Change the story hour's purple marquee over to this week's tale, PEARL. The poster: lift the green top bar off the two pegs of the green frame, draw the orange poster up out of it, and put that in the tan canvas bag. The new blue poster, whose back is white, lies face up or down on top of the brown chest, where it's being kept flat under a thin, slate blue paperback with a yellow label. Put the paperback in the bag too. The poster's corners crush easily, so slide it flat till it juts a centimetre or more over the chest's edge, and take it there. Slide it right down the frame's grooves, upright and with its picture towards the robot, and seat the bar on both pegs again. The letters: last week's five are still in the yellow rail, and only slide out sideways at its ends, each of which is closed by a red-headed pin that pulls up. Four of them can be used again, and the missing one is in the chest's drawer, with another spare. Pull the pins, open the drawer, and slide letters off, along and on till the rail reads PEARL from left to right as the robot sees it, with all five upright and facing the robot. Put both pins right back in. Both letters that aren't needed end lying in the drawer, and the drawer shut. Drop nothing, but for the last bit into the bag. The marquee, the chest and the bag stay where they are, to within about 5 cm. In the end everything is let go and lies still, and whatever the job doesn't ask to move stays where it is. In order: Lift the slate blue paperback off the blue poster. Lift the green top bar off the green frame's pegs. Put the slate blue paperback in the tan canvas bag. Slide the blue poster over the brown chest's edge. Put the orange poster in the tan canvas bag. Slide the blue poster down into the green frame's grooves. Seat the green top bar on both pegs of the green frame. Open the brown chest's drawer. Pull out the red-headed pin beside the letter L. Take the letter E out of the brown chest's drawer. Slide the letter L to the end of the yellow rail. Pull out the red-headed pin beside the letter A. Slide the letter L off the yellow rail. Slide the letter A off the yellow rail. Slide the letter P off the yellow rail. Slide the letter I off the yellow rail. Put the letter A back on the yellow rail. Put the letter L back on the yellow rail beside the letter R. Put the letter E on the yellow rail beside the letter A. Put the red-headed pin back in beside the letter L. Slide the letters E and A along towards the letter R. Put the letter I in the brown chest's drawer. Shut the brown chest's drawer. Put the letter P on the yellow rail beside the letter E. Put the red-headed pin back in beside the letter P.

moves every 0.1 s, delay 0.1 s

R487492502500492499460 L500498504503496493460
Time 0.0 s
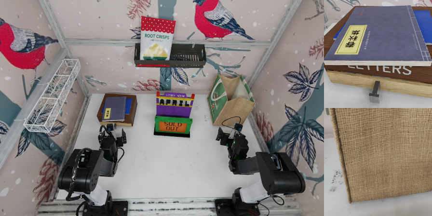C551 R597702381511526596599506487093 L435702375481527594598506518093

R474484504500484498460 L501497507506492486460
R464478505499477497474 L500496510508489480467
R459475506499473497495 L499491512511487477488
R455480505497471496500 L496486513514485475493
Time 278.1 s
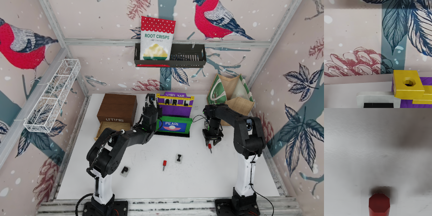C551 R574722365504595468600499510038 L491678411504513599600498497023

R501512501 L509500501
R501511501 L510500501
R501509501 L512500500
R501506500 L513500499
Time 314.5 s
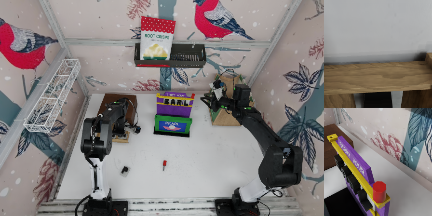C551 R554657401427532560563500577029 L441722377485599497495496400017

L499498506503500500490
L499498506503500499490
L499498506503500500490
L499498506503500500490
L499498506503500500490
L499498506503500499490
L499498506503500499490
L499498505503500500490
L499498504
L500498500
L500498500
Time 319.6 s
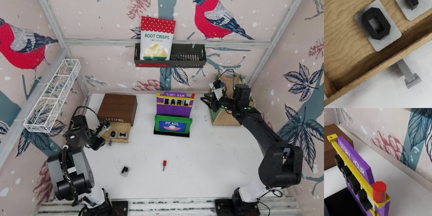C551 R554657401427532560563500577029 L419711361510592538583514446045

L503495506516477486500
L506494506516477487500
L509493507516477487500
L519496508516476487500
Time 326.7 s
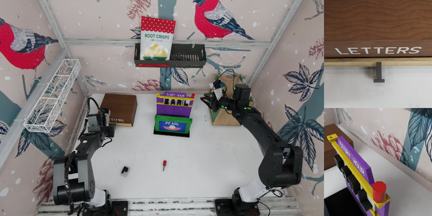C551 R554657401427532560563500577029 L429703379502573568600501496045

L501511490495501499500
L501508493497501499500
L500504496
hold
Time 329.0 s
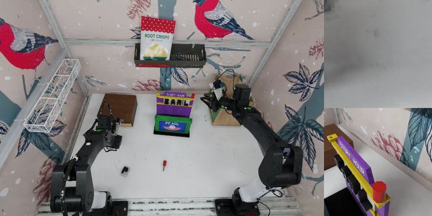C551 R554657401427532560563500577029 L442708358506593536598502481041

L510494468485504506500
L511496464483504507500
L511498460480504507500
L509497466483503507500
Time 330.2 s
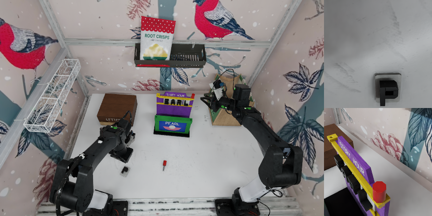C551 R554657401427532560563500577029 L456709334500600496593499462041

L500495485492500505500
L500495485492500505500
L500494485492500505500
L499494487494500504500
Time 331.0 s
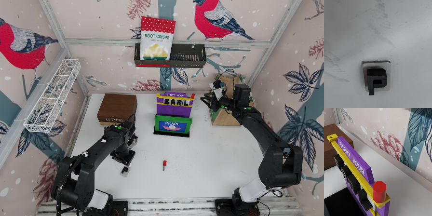C551 R554657401427532560563500577029 L457709330497599489592498461041

L495493493497499504500
L496494494498500503500
L497495495498500503500
L497495496498500503500
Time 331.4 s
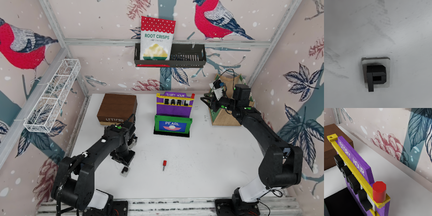C551 R554657401427532560563500577029 L457708329497599487592498461041

L497496497
L497498498
L498500498
hold
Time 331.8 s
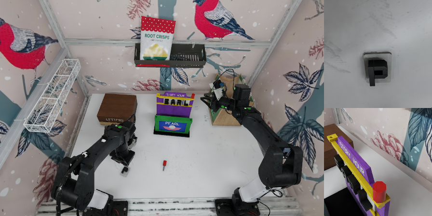C551 R554657401427532560563500577029 L456707328495599486592500461041

hold
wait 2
L499514497500499500500
L498526494500498500500
L498528494
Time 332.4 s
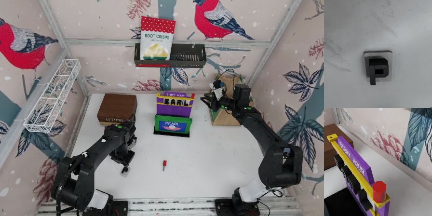C551 R554657401427532560563500577029 L456708328494599486592500461041

L498529496500498500500
L500526502502498499500
L500526501502497499500
L500522501
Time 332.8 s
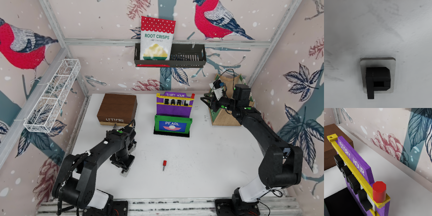C551 R554657401427532560563500577029 L455715325494599484593500463041

L500519502
L501517502
L500515501
L500514500
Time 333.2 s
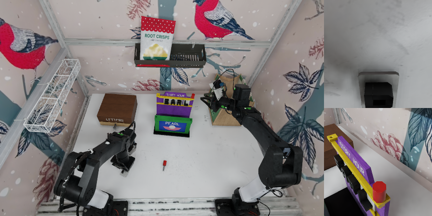C551 R554657401427532560563500577029 L456720326494599485593500464041

L500514500
L500514499
L500512498
L500509498
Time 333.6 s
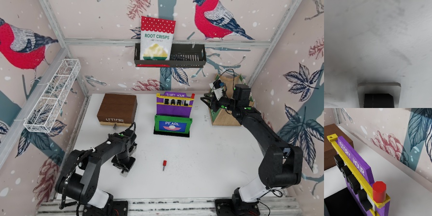C551 R554657401427532560563500577029 L456722326494599486593500464041

L500506498
L500505498
L499505498
L499504498
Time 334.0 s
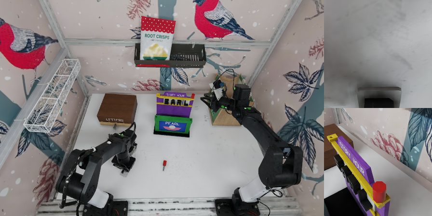C551 R554657401427532560563500577029 L456723327494599486593500464041

L500504498
L500504498
L500504498
L500503497
L500502498
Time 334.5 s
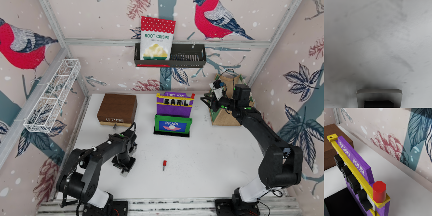C551 R554657401427532560563500577029 L456724327494599486593500464041

hold
hold
hold
hold
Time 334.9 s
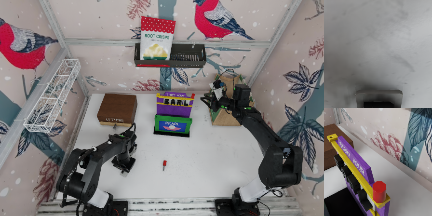C551 R554657401427532560563500577029 L456724326494599486593500464041

hold
L499500500500500500460
L499500500500500500460
L499500500500500500478
L500500500501500500478
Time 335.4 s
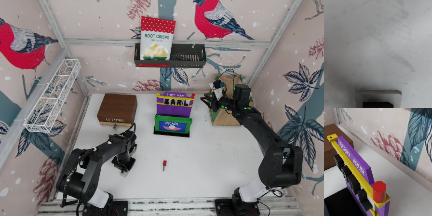C551 R554657401427532560563500577029 L456724326494599486593500464023

L500500500501500500478
L501480503502501500490
L502460505504501499490
L506448511510500497490
L510445517517499495490
L510460515519497495490
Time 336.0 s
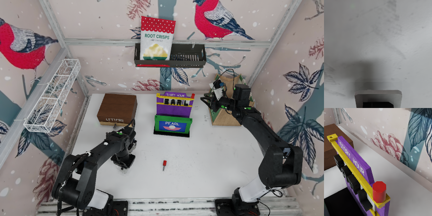C551 R554657401427532560563500577029 L457715329496600493594501465023

L511473513519496495490
L512478519521495495490
L513480524524495494490
L514479529526495494490
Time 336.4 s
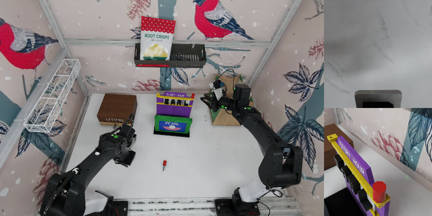C551 R554657401427532560563500577029 L460706333501599512595503468023

L515477532528495493490
L516475535530494493490
L516473536531494492490
L517471538531494492490
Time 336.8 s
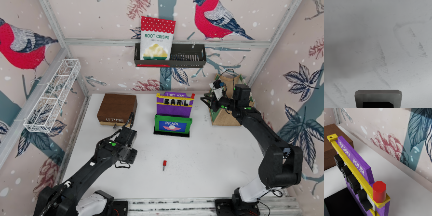C551 R554657401427532560563500577029 L463702339505594534596505472023

L517469540532494491490
L517467542532494491490
L517465544533493491490
L517463547534494491490
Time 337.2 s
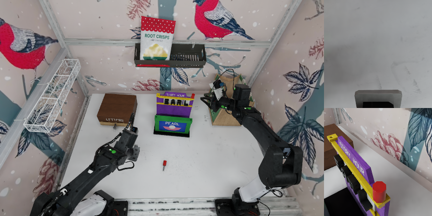C551 R554657401427532560563500577029 L467699347508583556597506477023

L517463549534494491490
L516461552534494490490
L516459555533494490490
L516455555533495490490
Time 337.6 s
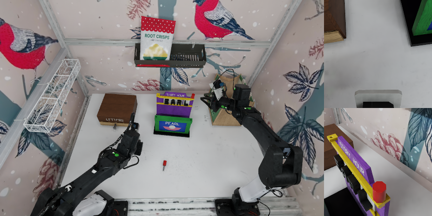C551 R554657401427532560563500577029 L470695358508566574598506484023

L515451555532496490490
L513452546528497491490
L511455547526497492490
L511456550525497493490
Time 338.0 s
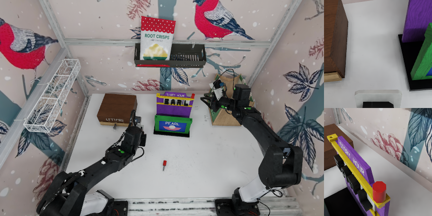C551 R554657401427532560563500577029 L474691371509550586599504488023

L510457552524498493490
L510455555524498493490
L510452556524499493490
L512453557524500493490
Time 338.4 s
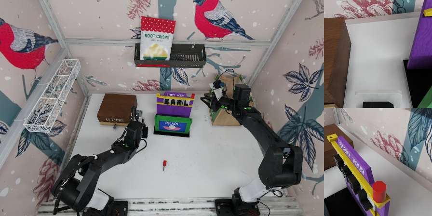C551 R554657401427532560563500577029 L474690384506540591600503492023

L511457542520501494490
L513459540519501495490
L515460540519501495490
L515462543518501495490
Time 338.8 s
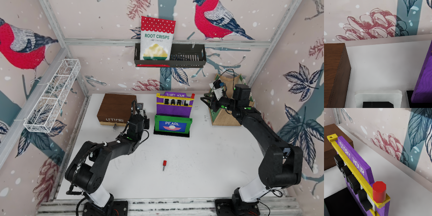C551 R554657401427532560563500577029 L476686397505530595600501494023

L518467535516501496490
L520468525514501497490
L522468519513501497490
L518470514512501497490
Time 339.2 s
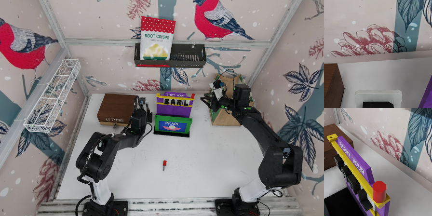C551 R554657401427532560563500577029 L479685406506524597600500494023

L517474510510500498490
L515477509509500498490
L515478508508499499490
L515479508507500499490
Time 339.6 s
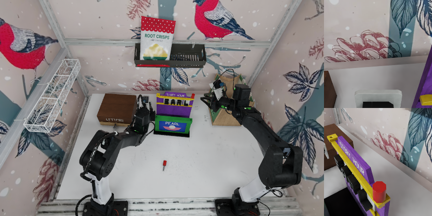C551 R554657401427532560563500577029 L483684408507522597600499493023

L514479507507499499490
L511480507507499499490
L508483506506499499490
L506484506506500499490
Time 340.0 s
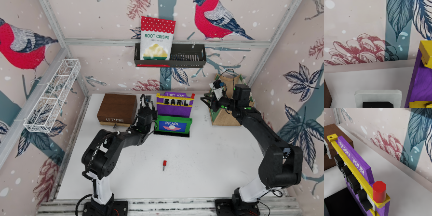C551 R554657401427532560563500577029 L485683409506520598600499494023

L505481505506500499490
L504479505507500498490
L504479505507500498490
L505480505507500498490
L505480505507500498490
L505479505507500498490
L504481505507500498490
L504485504505500499490
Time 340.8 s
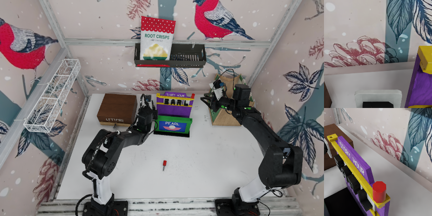C551 R554657401427532560563500577029 L486681409506518598600499494023

L503492502503500500490
L502498500
L501502500
L499503500
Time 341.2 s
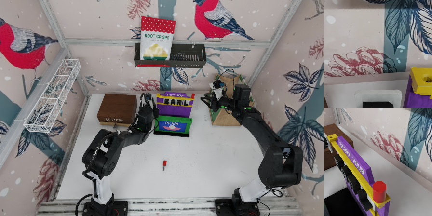C551 R554657401427532560563500577029 L487677410506514599600498494023

L499503500
L499502500
L499502500
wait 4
L502502500
L504503501
L505504502
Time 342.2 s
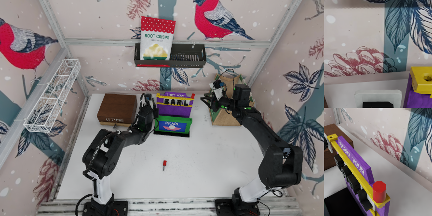C551 R554657401427532560563500577029 L487677410506514599600499494023

L506503503
L507500502
L507498501
L507498501
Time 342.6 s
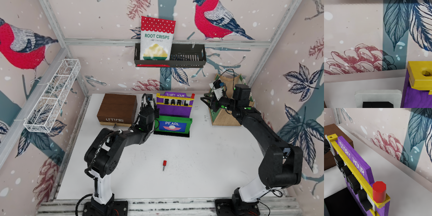C551 R554657401427532560563500577029 L488679411507515599600499494023

L506499501
L506499501
L506498500
L504498500
